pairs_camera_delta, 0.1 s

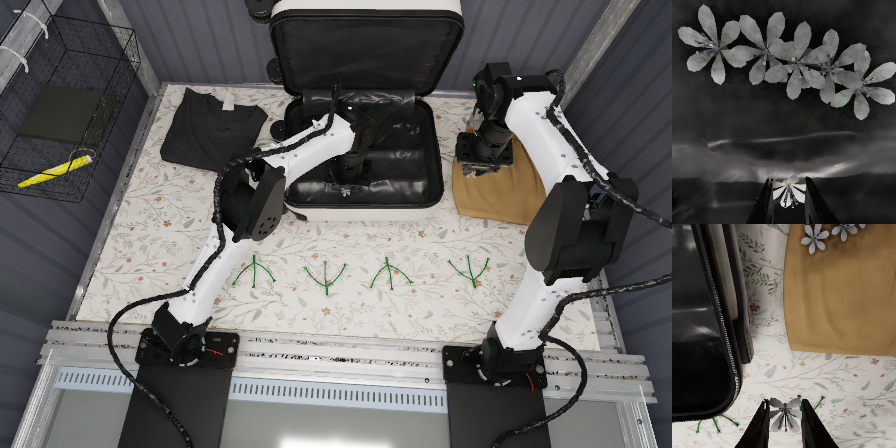R 287 -113 857, 1 37 93, 100 9 -4, 22. L 24 -81 967, -4 42 91, 100 8 0, 22. Camera 862, 0 -47 -88

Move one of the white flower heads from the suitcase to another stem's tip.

R: position x=-24 y=+21 z=-16 rotation rx=-1.1 ry=+1.5 rz=+1.9 grip=-3 | L: position x=-2 y=-4 z=+0 rotation rx=+0.8 ry=-0.3 rz=+0.2 grip=-4
